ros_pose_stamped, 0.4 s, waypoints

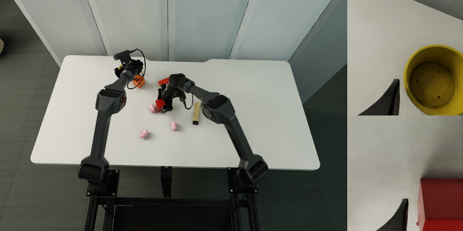R 396 57 34, -9 37 -93, -98 -22 0, 80. L 623 254 58, 59 31 -75, 46 -89 0, 99. Camera -189 25 1021, 47 -3 -88, -2 -100 2
right_pose: {position: {x: 0.3961, y: 0.0568, z: 0.0343}, orientation: {x: -0.766, y: 0.614, z: 0.151, w: 0.118}}
right_gripper: {position: 0.0803}
left_pose: {position: {x: 0.6226, y: 0.2539, z: 0.0583}, orientation: {x: -0.907, y: -0.223, z: -0.346, w: 0.085}}
left_gripper: {position: 0.0992}

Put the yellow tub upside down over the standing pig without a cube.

right_pose: {position: {x: 0.3995, y: 0.0414, z: 0.0960}, orientation: {x: -0.765, y: 0.614, z: 0.154, w: 0.122}}
right_gripper: {position: 0.0802}
left_pose: {position: {x: 0.6344, y: 0.2647, z: 0.0448}, orientation: {x: -0.907, y: -0.226, z: -0.344, w: 0.088}}
left_gripper: {position: 0.0996}
